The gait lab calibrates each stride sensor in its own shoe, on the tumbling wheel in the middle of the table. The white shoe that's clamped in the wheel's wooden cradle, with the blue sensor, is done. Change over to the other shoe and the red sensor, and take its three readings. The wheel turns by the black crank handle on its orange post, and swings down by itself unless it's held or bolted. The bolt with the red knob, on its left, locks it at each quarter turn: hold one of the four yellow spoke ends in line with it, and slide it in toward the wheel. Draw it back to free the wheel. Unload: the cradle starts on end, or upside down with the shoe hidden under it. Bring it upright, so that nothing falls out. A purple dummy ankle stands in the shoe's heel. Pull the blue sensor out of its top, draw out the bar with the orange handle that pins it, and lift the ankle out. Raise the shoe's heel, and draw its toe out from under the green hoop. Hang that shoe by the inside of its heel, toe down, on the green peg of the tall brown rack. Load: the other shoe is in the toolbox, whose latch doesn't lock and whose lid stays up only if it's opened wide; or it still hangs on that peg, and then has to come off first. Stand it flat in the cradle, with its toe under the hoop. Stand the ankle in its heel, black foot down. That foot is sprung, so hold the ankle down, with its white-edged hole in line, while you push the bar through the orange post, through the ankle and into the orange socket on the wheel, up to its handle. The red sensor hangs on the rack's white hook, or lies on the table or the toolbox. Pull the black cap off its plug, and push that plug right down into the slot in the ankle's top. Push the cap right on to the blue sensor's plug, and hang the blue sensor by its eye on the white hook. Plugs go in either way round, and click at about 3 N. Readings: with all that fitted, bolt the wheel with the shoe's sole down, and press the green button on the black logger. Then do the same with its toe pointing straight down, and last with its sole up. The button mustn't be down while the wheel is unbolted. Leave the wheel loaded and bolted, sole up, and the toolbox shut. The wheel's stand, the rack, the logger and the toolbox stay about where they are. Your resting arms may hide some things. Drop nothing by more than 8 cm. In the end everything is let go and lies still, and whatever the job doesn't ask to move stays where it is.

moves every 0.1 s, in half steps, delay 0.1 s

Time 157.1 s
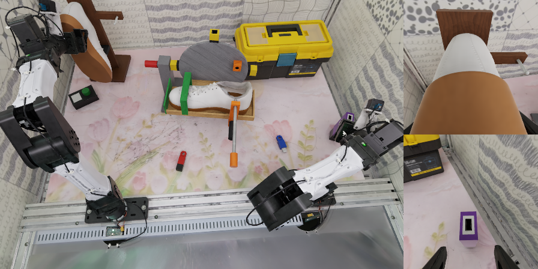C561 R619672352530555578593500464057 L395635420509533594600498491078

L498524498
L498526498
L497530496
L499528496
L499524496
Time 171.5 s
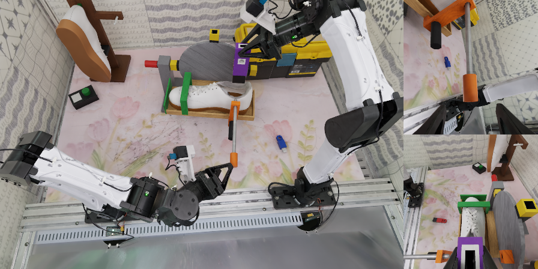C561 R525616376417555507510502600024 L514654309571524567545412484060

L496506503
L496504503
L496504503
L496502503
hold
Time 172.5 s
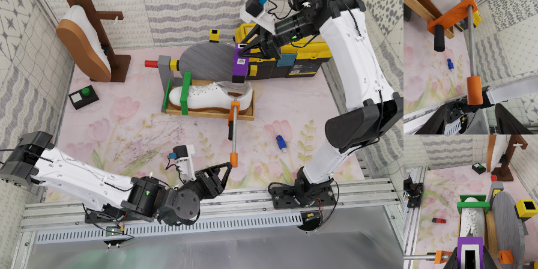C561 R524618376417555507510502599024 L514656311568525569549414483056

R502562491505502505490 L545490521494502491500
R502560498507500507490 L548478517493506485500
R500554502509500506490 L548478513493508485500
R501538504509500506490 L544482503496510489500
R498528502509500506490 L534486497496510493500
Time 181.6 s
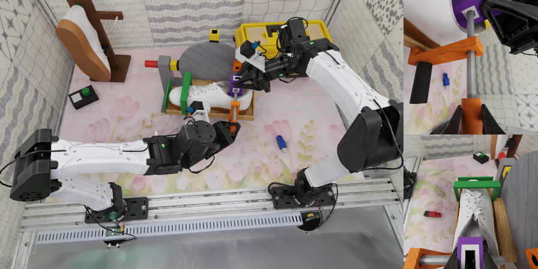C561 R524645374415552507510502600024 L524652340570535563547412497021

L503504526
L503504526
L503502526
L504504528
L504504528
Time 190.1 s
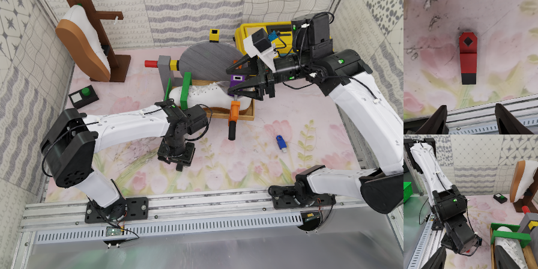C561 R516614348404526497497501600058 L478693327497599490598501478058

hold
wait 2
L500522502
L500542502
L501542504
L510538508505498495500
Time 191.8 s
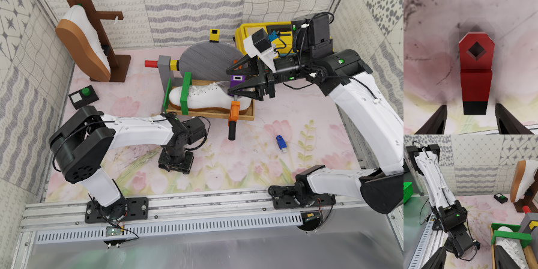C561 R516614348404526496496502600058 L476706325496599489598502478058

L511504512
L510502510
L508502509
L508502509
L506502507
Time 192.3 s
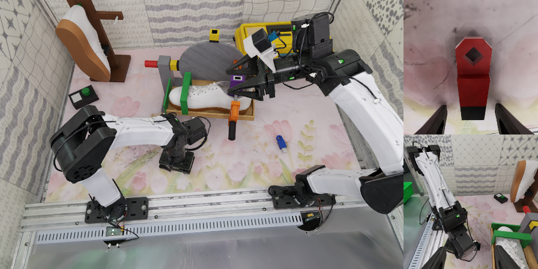C561 R516614348404526496496502600058 L477707326497599490598501478058

L505500505
L502500502
hold
hold
hold
L500500500498498500460
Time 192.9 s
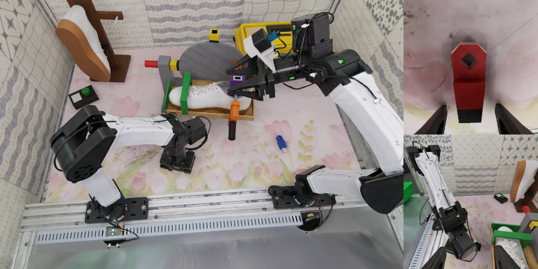C561 R516614348404526496496502600058 L478707326498600491598500478058

L500500500498500500460
L500500500500500500462
L500498500500500502478
L500498500500500502479
L500498500500500500479
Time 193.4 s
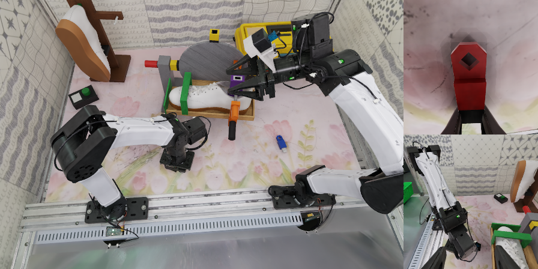C561 R516614348404526496496502600058 L478707326498600491598500478022

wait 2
L500454502
L500408502
L504394499508506488490
L503398493518512476490
L494422483521520471490
L496440480523524471490
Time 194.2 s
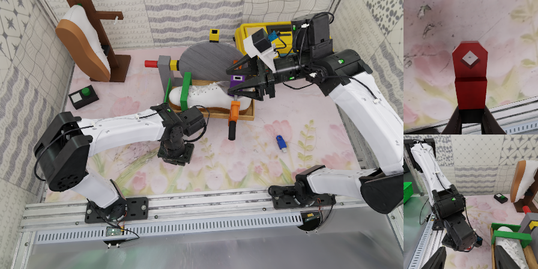C561 R516614348404526496496502600058 L480692328506600497597493476022

L503448487525528470490
L514448497526528466490
L522442508529530463490
L529438514530530459490
L535434519532532459490
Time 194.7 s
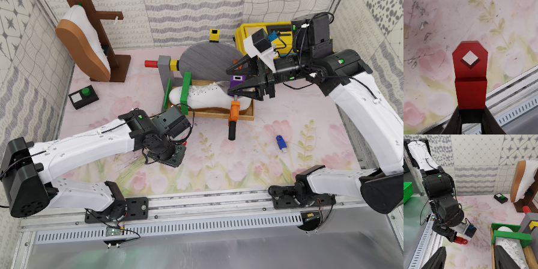C561 R516614348404526496496502600058 L479682325524597509590481460022

L537430523532532457490
L539426529534534456490
L541424528534534456490
L545420530536536454490
L547414531537536454490
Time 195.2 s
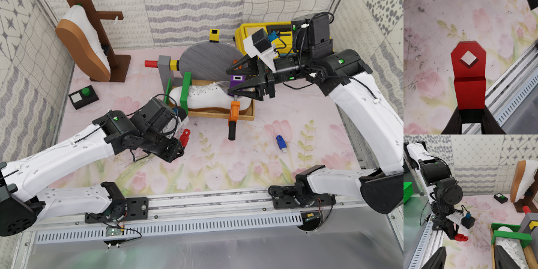C561 R516614348404526496496502600058 L482671329546587517577471443022

L550410533539538451490
L551404532541538451490
L554398534545538448490
L554390534546540448490
L554384534548540445490
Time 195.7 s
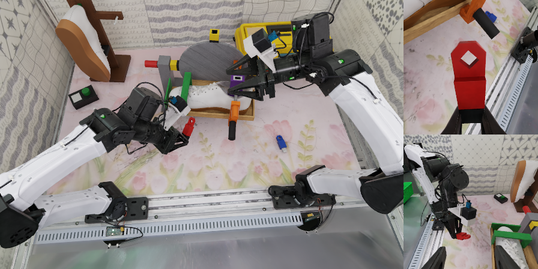C561 R516614348404526496496502600058 L487661334565573519559466427022

L553382532550540447490
L555378532552540446490
L555376532552540446490
L553374532554540446490
L551372530556538446490
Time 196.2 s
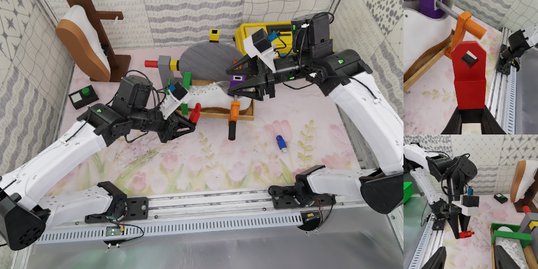C561 R516614348404526496496502600058 L493651340583553517537469413022

L551372528558538445490
L550372525558538445490
L548372525560538445490
L545372521560536445490
L531388512552528455490
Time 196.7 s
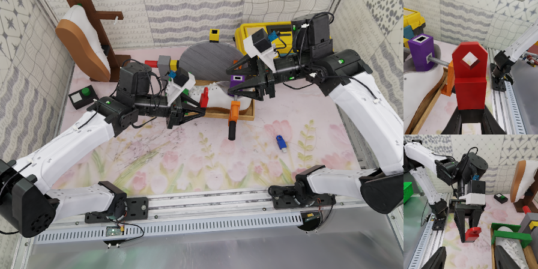C561 R516614348404526496496502600058 L501640347595529509515480403022

L516406501544520467490
L507418494536512474490
L503432493529508480490
L501440494525508483490
L501444494523506485490
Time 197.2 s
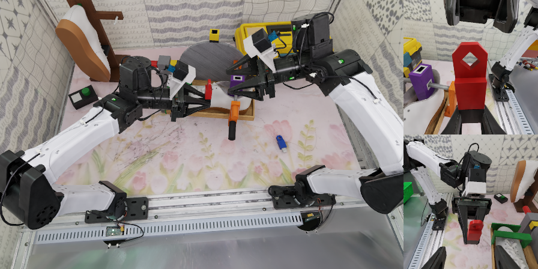C561 R516614348404526496496502600058 L504634348598518504506490401022

L501450496520504488490
L499460496516502491490
L499476496511502494490
L500490498505500497490
hold
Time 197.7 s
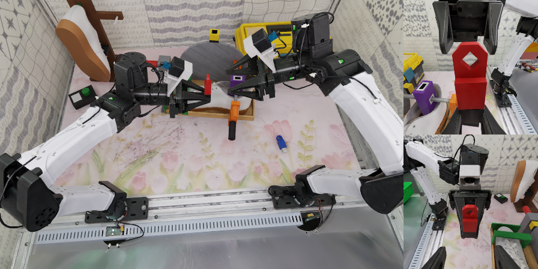C561 R516614348404526496496502600058 L504627347599511503503498400022

L500504502
L498506502
L498506502
L500506502
L500506502
L500506502
L500506502
L500506502
L498506502
L500506502
L500504502
L500504500
L500504500
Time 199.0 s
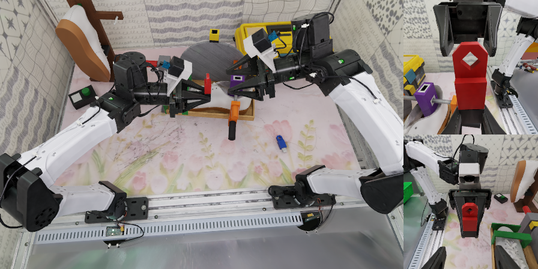C561 R516614348404526496496502600058 L504626348599510503503499400022

L500504500
R479504498499500504500 L500504500
R463508497497500507500 L500504500
R463506499497502507500
R463498508499506506500
R466494511501508506500
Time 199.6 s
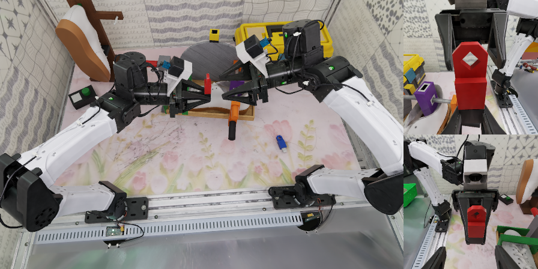C561 R511616346403525493494504600058 L504627348599511503504499400022

R465496509503506504500
R476496511503508504500
R478496515502508502500
R478502515500508500500
R476504511
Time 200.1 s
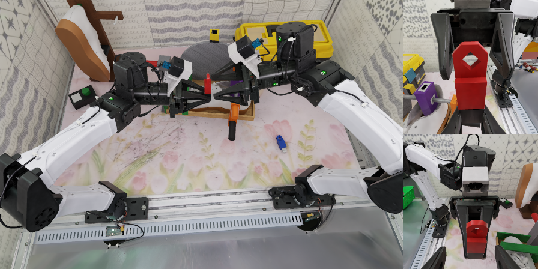C561 R507616346403522494494503600058 L504627348599511503504499400022

R476506513
R476508513
R478508515
R482508512
R488506513
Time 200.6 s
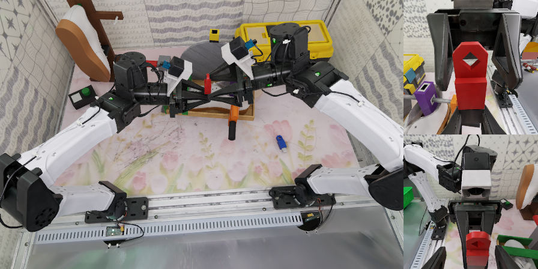C561 R503616346403522494495503600058 L504627348599511503504499400022

R490506512
R492504512
R492504510
R492506510
R494504509
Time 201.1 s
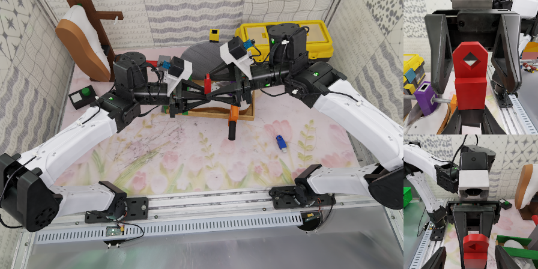C561 R503616346403522495496502600058 L504627348599511503504499400022

R497502507
hold
hold
hold
R500500498500498502460
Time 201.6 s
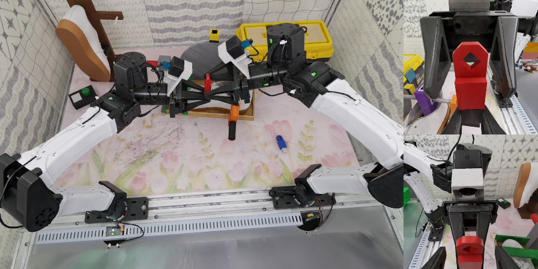C561 R502617347403523497497503600058 L504627348599511503504499400022

R500500498500498500460
R500500498500498500461
R502500498500500500479
R502500498500500500479
R502500498500500500480
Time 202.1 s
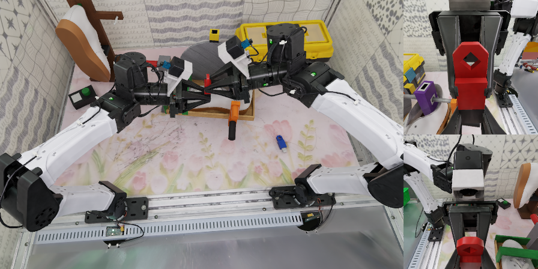C561 R502617347403523497497503600022 L504627348599511504504499400022

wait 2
R502488498503498504490 L500512498498500502490
R501478496507498507490 L500526500495500503490
R501478496507498507490 L500524500
R501468494510496510490 L498532500493500504490
R501458494513496512490 L498538500491500506490
R501454494515496513490 L498544500487500507490
R501452494515496515490 L498542500487498509490
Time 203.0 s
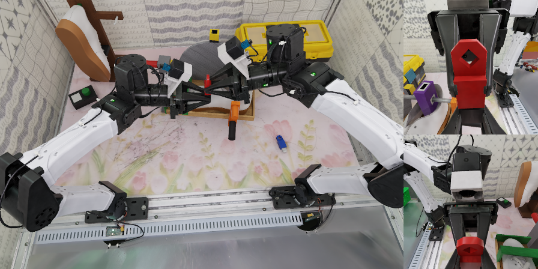C561 R502617347403523496497504600022 L504628348599510503503500400022

R501454494515496513490 L498538500487498509490
R502460491512496510490 L498522500493498506490
R503468493510496508490 L498520500495498503490
R503468493510496508490 L498524502495498503490
R503468493508498509490 L498518502
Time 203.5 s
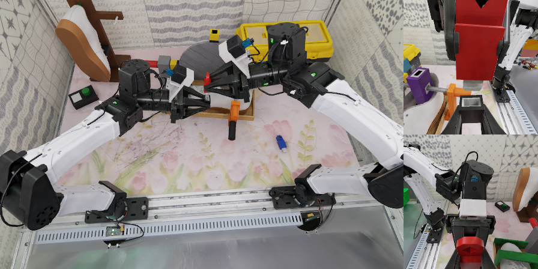C561 R502615347402521496496500600022 L504635347599514503504493400022

R503470493507498507490 L501508504
R503476495507498505490 L499502504
R502486498 L499500504
L499500504
R500506502 L501498504
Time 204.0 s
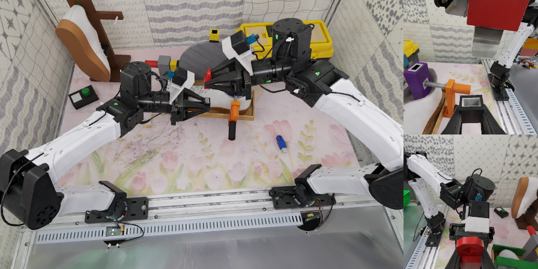C561 R502611346402517495495496600022 L504637347599515502504491400022

R500506502 L501498504
R500506502 L501498504
R500506502 L501498504
R500506502
R500506502
R500506502
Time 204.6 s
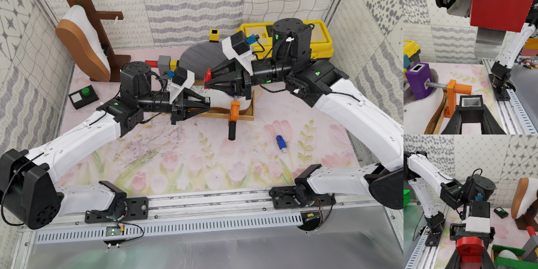C561 R502611346402517495495495600022 L504637348599515503504492400022

R500506502
R500506500
R500504500
R500504500
R498504502
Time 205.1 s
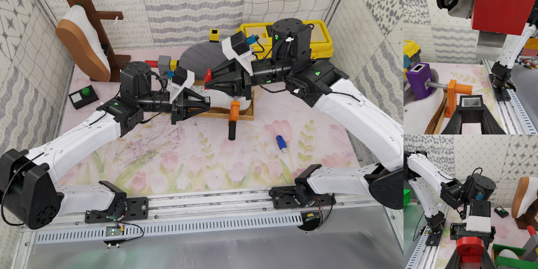C561 R502611346402517495495496600022 L504637348599515503505492400022

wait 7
R520500506498510500490 L470502494
R541496512498518500490 L442504485
R543494510498518500490 L441504481
R533492512500528498490 L436502464500508500490
R520500516497536496490 L432506459498512500490
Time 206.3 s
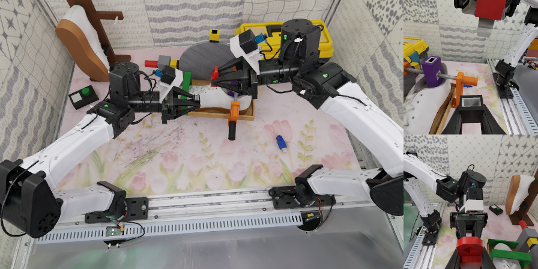C561 R507610348401517502502495600022 L496637349599515508509493401022

R514508518495534495490 L439512461496510503490
R513510524493540497490 L466512462496512501490
R516508529493548497490 L490510463496514501490
R519508533494554499490 L498508472496514499490
R524502538496560501490 L501506475498510498490
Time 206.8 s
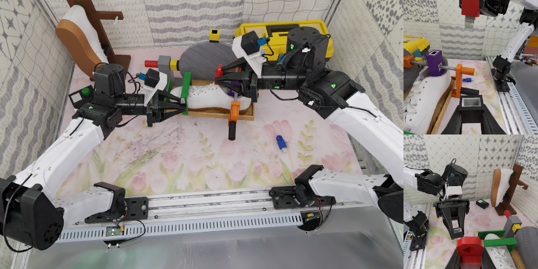C561 R509612350405520522522497597022 L488637347598516508509493401022

R527502543496564501490 L500504478498510498490
R528502547498566502490 L500504480498508498490
R532502549498566502490 L501500484498506498490
R537504550499568504490 L500500488
R541498549499568506490 L500500492
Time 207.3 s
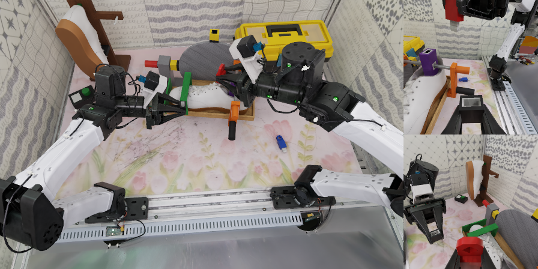C561 R511615355417524550551498586022 L488638345599515504506492400022

R543498548501568506490
R543494548502570508490
R543498548502570508490
R543502548500570508490
R544502546502570508490
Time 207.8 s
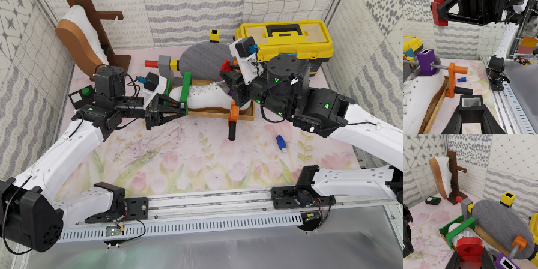C561 R514618361440526575578497563022 L488638344599515503505491400022

R546498544502570510490
R545494540504568511490
R547490539505568513490
R548484535505568513490
R548484533505566513490
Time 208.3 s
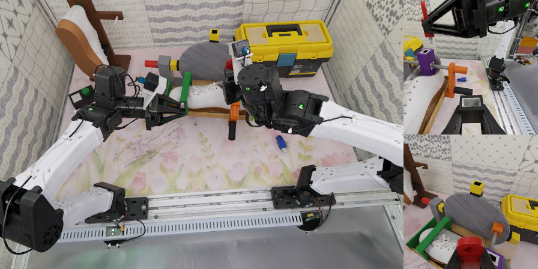C561 R518623367468528590594495535022 L488638344599515503505491400022

R546488527504562511490
R540490518506548507490
R535494509506536507490
R529494504507528505490
R525496503507522505490
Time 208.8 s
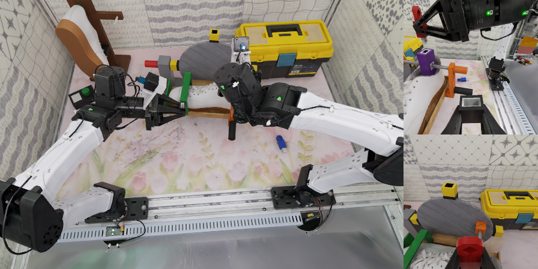C561 R522625373497528596600498504022 L488638344599515503505491400022

R519496504505520505490
R517498505505518505490
R517502505505518503490
R517496503507516503490
R517490503507512503490
